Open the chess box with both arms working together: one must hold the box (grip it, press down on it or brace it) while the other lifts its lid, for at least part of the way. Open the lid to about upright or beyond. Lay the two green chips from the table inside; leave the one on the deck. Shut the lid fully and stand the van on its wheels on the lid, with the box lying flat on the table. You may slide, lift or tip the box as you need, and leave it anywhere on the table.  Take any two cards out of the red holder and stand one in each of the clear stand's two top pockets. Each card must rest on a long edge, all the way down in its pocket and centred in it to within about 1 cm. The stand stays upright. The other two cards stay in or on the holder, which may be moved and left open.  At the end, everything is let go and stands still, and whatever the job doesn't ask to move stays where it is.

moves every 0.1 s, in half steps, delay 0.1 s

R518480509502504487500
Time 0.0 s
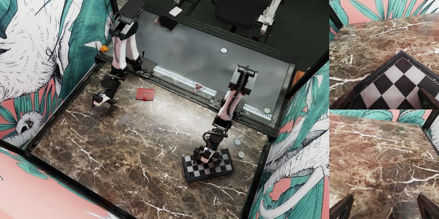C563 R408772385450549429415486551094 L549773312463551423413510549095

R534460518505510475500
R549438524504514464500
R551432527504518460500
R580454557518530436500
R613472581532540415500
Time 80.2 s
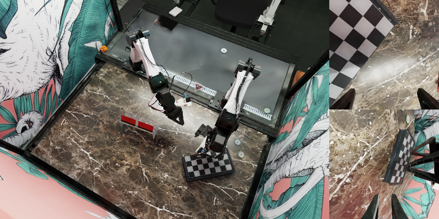C563 R529761362559565452543425450019 L552761337470595506421472554093

R560522498472462485500 L599516384535408454500
R540470495476478485500 L585514378531422461500
R529462496482486487500 L575514377529430464500
R523474501489490492500 L563512405527444470500
R518482504493492495500 L555510437525454475500
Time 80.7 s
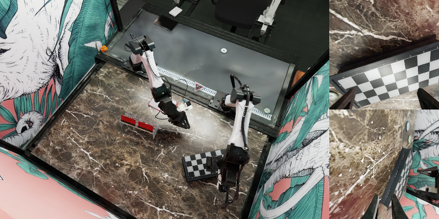C563 R536770362570558457547418467019 L564764305485599508401485505093

R515486503495494496500 L548506463526462477500
R510490502 L546502467525466480500
R504494500 L539504488522474482500
R502496499 L534506518521482484500
L528504540522488486500
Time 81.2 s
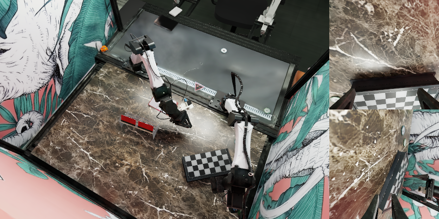C563 R538768363572555458546417470019 L568765289490599512401492485093

L522500533517492489500
L519500524513494491500
L520504521511494492500
L517504516510494493500
L513504511506496494500
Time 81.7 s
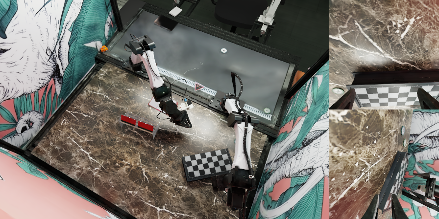C563 R538768363572555459546417470019 L569765292492598517402495482093

L508504507
L504502503
hold
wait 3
R498500501500502500494 L498520505
R497500499500502500494 L498538508
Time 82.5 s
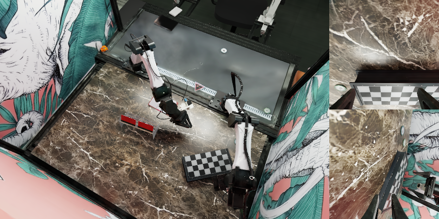C563 R538768363573555458546416471018 L571766293494598520402498480093

R497500499500502500490 L496548509
R497500499500502500492 L492540498490500503500
R497500499500502500494 L490530489484500504500
L488522486481500503500
L486500494480500504500
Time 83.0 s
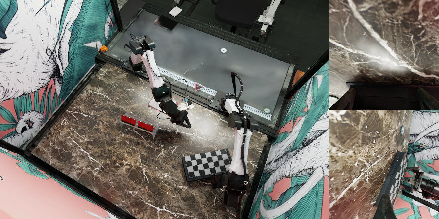C563 R538768363572555458546416470000 L572781299495596528402501480093

L483482507481502503500
L486470530483490502500
L489468544486478503500
L487470557488468502500
L485472558489464501500
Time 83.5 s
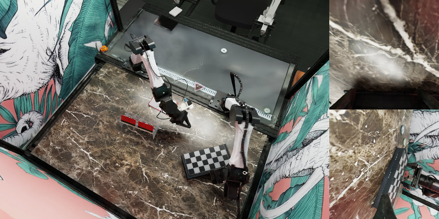C563 R538768363572555458546416470000 L573782305495597523404501473093

L479476554488460504500
L473478555488458504500
L466480556489458506500
L462480556489456506500
L457482556490456507500
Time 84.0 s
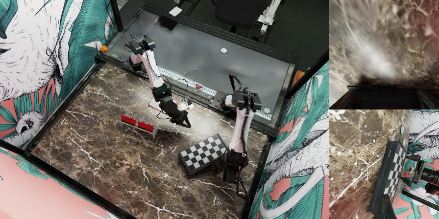C563 R538768363572555458546416470000 L573781319493598520413503451093

L455484556490456507500
L452484555490456507500
L449486554493454508500
L457486534493466508500
L467488515494478510500
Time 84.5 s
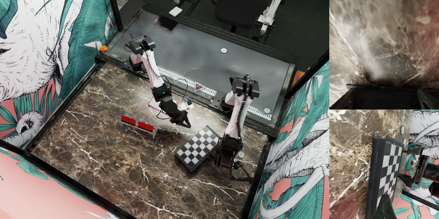C563 R538768363572555458546416470000 L568780331490598515428503430093

L481464494493488508500
L489440488493494508500
L494414485496498509500
L499400480493500508500
L502422490497500506500
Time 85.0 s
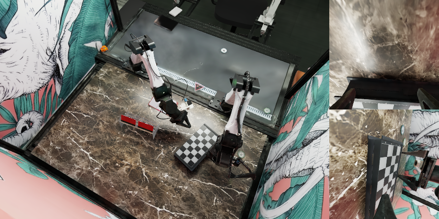C563 R538768363572555458546416470000 L567772329487598512434500425093

L500452504
L495474512500504504500
L493480508498504505500
L492480502497504506500
L491480500497504506500
